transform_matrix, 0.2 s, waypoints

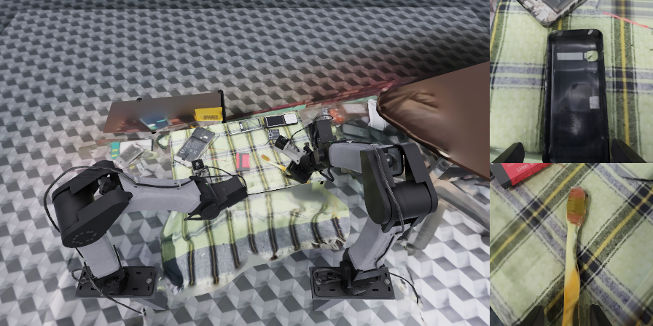R 337 -170 23, 28 46 -84, 84 -54 -1, 38. L 247 94 28, 58 21 -79, 31 -95 -3, 70. Camera -156 -50 846, 53 2 -85, 1 -100 -2
right matrix: 0.460 0.842 0.283 0.337 0.704 -0.540 0.462 -0.170 0.541 -0.013 -0.841 0.023; gripper: 0.038
left matrix: 0.758 0.306 0.576 0.247 0.221 -0.951 0.214 0.094 0.613 -0.035 -0.789 0.028; gripper: 0.070

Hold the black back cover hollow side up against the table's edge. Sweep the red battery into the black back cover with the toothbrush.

right matrix: 0.464 0.836 0.292 0.339 0.700 -0.548 0.458 -0.170 0.543 -0.008 -0.840 0.015
left matrix: 0.760 0.289 0.583 0.250 0.223 -0.957 0.185 0.089 0.611 -0.011 -0.791 0.015
